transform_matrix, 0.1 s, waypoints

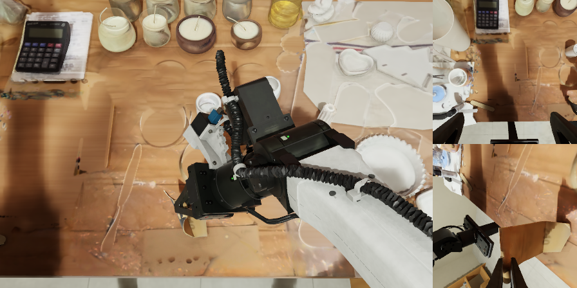R 193 -16 129, -5 70 -72, 24 -69 -68, 8. L 274 259 318, 48 -2 -88, -1 -100 1, 94. Camera 34 -65 626, 47 0 -88, 0 -100 0
right matrix: 0.971 0.237 -0.046 0.193 0.201 -0.690 0.696 -0.016 0.133 -0.684 -0.717 0.129; gripper: 0.008
left matrix: 0.878 -0.009 0.479 0.274 -0.002 -1.000 -0.015 0.259 0.479 0.012 -0.878 0.318; gripper: 0.094

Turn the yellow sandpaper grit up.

right matrix: 0.963 0.268 -0.038 0.193 0.213 -0.663 0.717 -0.012 0.168 -0.699 -0.696 0.139; gripper: 0.005
